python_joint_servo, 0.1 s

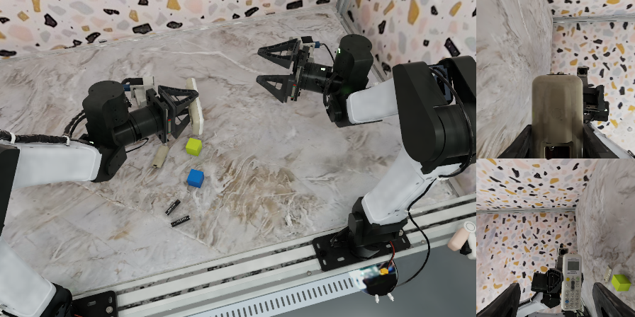R joints -5 94 33 57 -62 89, 371 -185 186, 53 85 -1, -2 0 -100, 74. L joints -32 102 44 43 34 -82, 341 -21 149, 39 -90 -21, 8 -19 98, 48. Camera -126 -4 698, 49 -12 -86, -25 -97 0
right.servo_j([-0.082, 1.632, 0.582, 0.998, -1.089, 1.555])
right.gripper.move(0.074)
left.servo_j([-0.563, 1.775, 0.767, 0.753, 0.585, -1.435])
left.gripper.move(0.048)

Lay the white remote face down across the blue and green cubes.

right.servo_j([-0.159, 1.631, 0.627, 0.945, -1.086, 1.535])
left.servo_j([-0.593, 1.680, 0.757, 0.573, 0.499, -1.369])
left.gripper.move(0.004)
